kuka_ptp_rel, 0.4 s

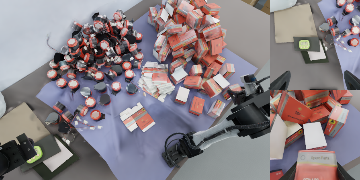R joints -98 110 70 -42 -53 -83, 82 -607 79, 78 -20 -60, -21 -98 5, 53. L joints 13 77 97 -83 5 12, 278 279 299, 46 1 -89, 0 -100 -2, 94. Camera 54 0 800, 37 -23 -90, -53 -85 0

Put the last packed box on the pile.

R: PTP_REL {A1 0.02, A2 0.67, A3 -0.82, A4 1.61, A5 0.01, A6 0.04}
R: GRIP(47.6)
L: GRIP(94.0)
